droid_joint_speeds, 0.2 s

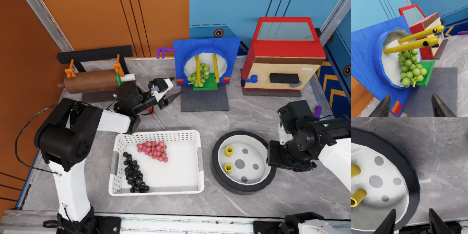R joints 9 68 51 -67 1 20, 192 -281 102, 9 -2 -100, -19 -98 0, 47. L joints -19 122 58 63 38 25, 467 37 136, 54 -84 -3, -77 -48 -41, 56. Camera -5 -11 720, 50 7 -86, 3 -100 -6

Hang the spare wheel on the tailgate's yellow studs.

[-0.03, 0.08, -0.23, 0.32, 0.00, -0.03, 0.54, 0.00, 0.01, 0.01, 0.00, 0.00, 0.00, 0.43]
